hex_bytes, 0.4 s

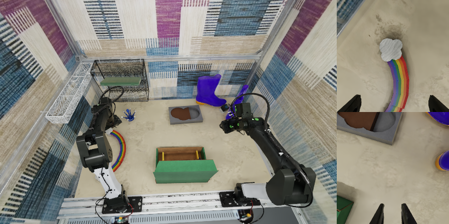R 314 697 467, -21 82 53, 93 -1 38, 21. L -376 767 498, -24 96 16, 71 6 71, 83. Camera 878, -1 77 63, 100 1 0

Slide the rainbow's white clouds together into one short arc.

800800800800800800C278937AC9F581F84574816F
